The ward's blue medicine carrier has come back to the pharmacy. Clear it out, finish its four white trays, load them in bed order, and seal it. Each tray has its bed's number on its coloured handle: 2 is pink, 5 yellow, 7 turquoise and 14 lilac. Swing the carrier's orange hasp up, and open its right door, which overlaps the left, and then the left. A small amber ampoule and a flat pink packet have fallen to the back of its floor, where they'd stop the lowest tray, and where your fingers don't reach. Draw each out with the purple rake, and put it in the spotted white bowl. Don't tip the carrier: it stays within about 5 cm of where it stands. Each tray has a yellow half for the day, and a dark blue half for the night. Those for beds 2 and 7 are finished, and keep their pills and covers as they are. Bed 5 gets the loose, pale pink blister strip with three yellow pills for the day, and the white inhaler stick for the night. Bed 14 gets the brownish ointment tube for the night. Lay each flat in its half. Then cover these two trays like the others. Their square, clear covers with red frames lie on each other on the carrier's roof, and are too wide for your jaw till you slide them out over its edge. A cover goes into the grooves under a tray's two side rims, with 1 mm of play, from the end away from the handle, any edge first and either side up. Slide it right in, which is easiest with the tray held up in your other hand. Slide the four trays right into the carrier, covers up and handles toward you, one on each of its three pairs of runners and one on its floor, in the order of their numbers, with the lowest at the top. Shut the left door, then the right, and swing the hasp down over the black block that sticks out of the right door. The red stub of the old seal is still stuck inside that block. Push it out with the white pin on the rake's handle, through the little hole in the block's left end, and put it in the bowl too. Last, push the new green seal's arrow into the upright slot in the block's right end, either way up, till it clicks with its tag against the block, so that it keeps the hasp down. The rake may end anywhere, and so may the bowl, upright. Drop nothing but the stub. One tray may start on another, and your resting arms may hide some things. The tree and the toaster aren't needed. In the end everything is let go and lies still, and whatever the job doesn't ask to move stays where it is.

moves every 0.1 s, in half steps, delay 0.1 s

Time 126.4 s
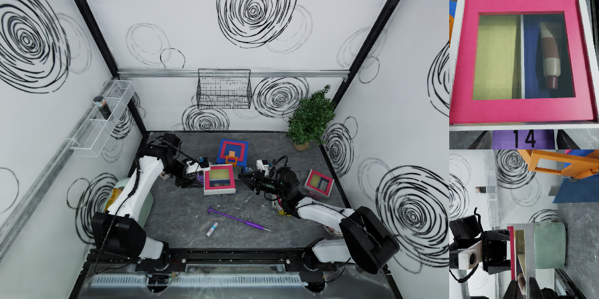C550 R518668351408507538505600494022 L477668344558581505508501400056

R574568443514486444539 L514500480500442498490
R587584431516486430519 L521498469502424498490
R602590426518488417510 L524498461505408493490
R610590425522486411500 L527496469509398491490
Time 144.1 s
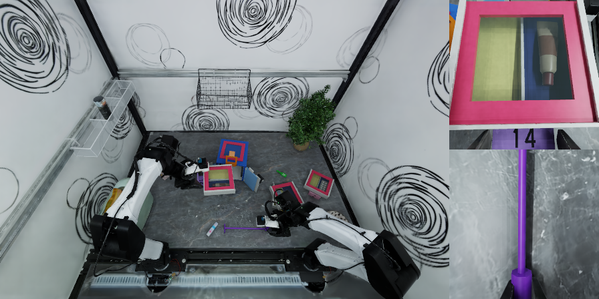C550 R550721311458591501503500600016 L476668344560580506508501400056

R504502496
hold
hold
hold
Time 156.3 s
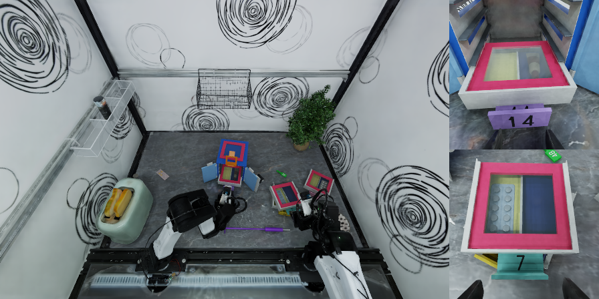C550 R582705326486574566598500521070 L506718357518533593598502480036

L517506562498506500500
L519508562496506500500
L517510558496506502500
L517512556496506502500
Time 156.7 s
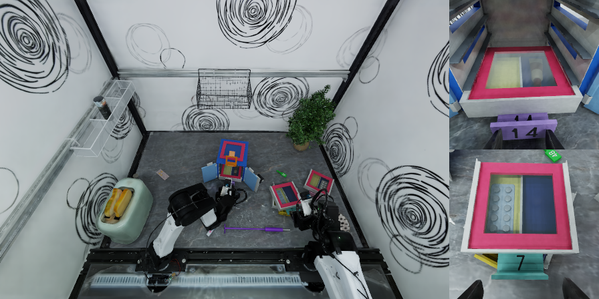C550 R582705326486574566598500521070 L508717367518531593598501481036

L514514547495506505500
L511516539495506505500
L508516533495504505500
L508516531494504503500
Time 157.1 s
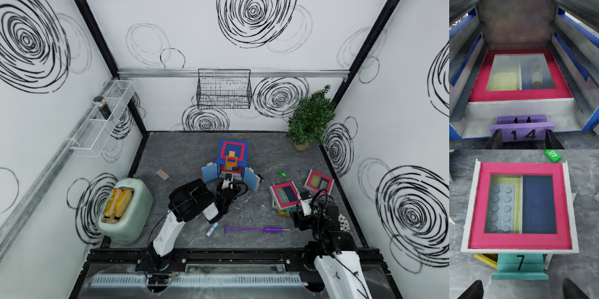C550 R582705326486574566598500521070 L509716375518531593598501481036

L505516524494504503500
L504516516494504503500
L502514514
L500514514
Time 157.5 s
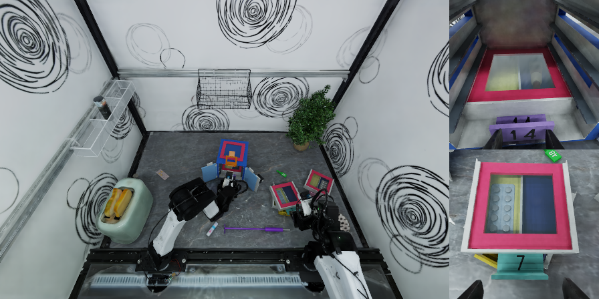C550 R582705326486574566598500521070 L510716376519531593598501480036

L500514514
L500514514
L500514514
L500514514
R496512504 L497512492496500502500
R493522509 L493510471496498500500
R494536515 L477510442492494501516
R496550519 L460508416490490501516
R500550518 L435496413486480498508
R501538522 L411486426481470496500
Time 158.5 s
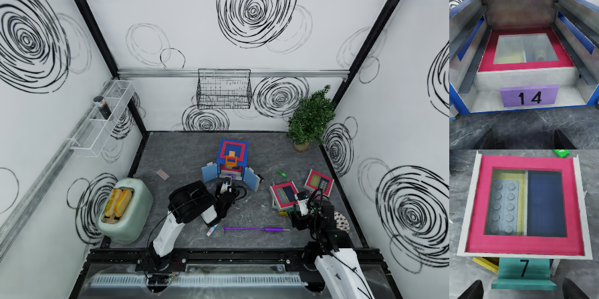C550 R581709328485575565597499523070 L506720368516536592598504481051

R499524522 L369484431477454497500
R501520522 L338488426472446499500
R502514514 L321488418468442500500
R503512508 L315488417466442502500
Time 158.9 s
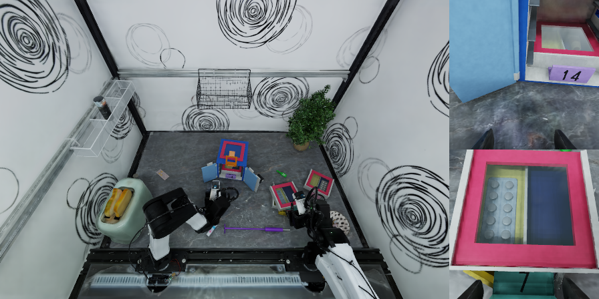C550 R580713330485575565597499523070 L489714357502545589600499499051

R502510504 L327492436466446500500
R502512502 L335500453466450502500
R502514500 L348512494466456502500
R502516498 L362516524466462498500
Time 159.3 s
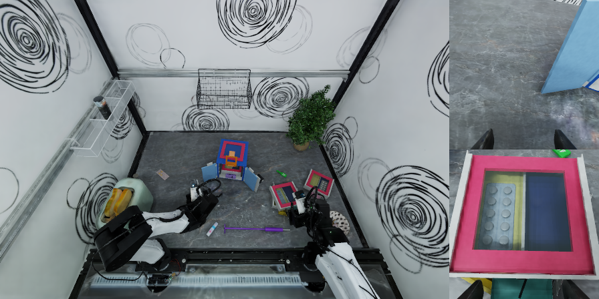C550 R580712331485573566597499523070 L469707352485554583597493523051

R502512498 L370518558467462496500
R500506500 L385506582471466491500
L390506592471468491500
L388510592469468492500
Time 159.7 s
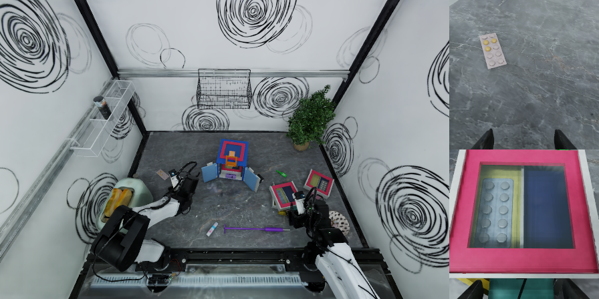C550 R581714331486574566598499521070 L441708364462566565584496553051

L395508585471468493500
L402508578473470493500
L424508559479478494500
L443508545485482494500
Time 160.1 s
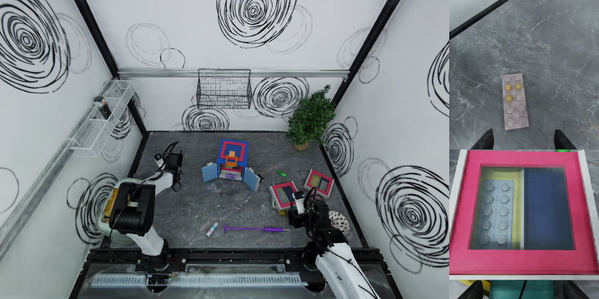C550 R581714331486573566598500521070 L422708381453573549571499570051

L472526517487490495500
L488540503490496497500
L499536492492498497500
L499522492494498499500
